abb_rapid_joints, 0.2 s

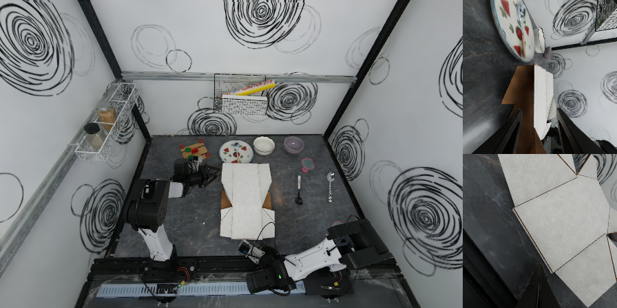R joints 101 92 33 -19 51 34, 79 -40 29, 74 28 -62, 65 -54 54, 0. L joints -6 102 42 30 53 -56, 384 129 112, 44 -85 -29, 0 -32 95, 53. Camera -138 82 884, 64 -3 -77, -2 -100 2
T_ROB_R: MoveAbsJ [101.1,92.5,32.6,-19.1,51.1,33.7], vmax, fine, tool0;
T_ROB_R: g_MoveTo 0.0;
T_ROB_L: MoveAbsJ [-5.5,102.4,42.2,30.0,53.3,-55.7], vmax, fine, tool0;
T_ROB_L: g_MoveTo 53.0;

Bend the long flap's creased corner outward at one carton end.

T_ROB_R: MoveAbsJ [102.0,93.1,33.8,-17.2,55.0,37.4], vmax, fine, tool0;
T_ROB_L: g_MoveTo 52.3;
